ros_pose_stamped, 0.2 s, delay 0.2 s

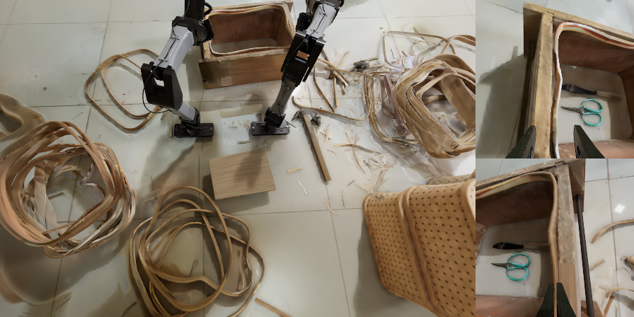R 403 -319 246, 66 26 -71, 11 -96 -25, 5. L 358 110 251, 72 -11 -69, 14 -94 29, 40. Camera -414 5 898, 28 -3 -96, -4 -100 2
right_pose: {position: {x: 0.4033, y: -0.3190, z: 0.2463}, orientation: {x: -0.923, y: -0.007, z: -0.359, w: 0.136}}
right_gripper: {position: 0.0045}
left_pose: {position: {x: 0.3578, y: 0.1101, z: 0.2513}, orientation: {x: 0.911, y: 0.124, z: 0.378, w: 0.110}}
left_gripper: {position: 0.0398}

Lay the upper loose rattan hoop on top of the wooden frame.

right_pose: {position: {x: 0.3753, y: -0.3490, z: 0.2530}, orientation: {x: -0.924, y: 0.039, z: -0.360, w: 0.121}}
right_gripper: {position: 0.0043}
left_pose: {position: {x: 0.3345, y: 0.1652, z: 0.2401}, orientation: {x: 0.914, y: 0.155, z: 0.369, w: 0.061}}
left_gripper: {position: 0.0400}
